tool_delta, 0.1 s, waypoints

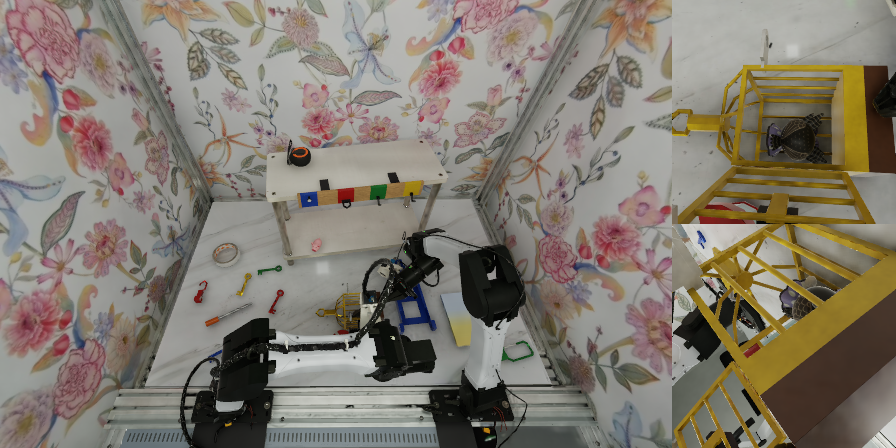R 124 786 361, -76 48 -44, 61 77 -21, 0. L 62 733 270, -11 71 69, 99 6 10, 0. Camera 878, -1 77 64, 100 1 0

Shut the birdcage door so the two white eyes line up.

R506515503492500500500 L505507496494500494500
